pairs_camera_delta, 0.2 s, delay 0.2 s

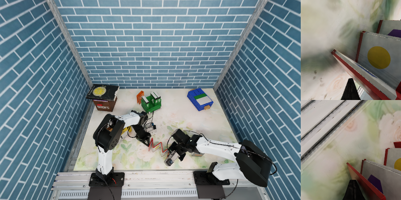R 123 356 816, -48 62 62, -67 -72 19, 0. L -14 303 862, 44 85 28, 58 -2 -82, 0. Camera 895, 1 -65 -76

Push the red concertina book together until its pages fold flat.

R: position x=-36 y=-24 z=+13 rotation rx=+2.4 ry=+0.2 rz=+1.8 grip=+1 | L: position x=+36 y=+4 z=-13 rotation rx=+1.6 ry=+0.2 rz=-2.0
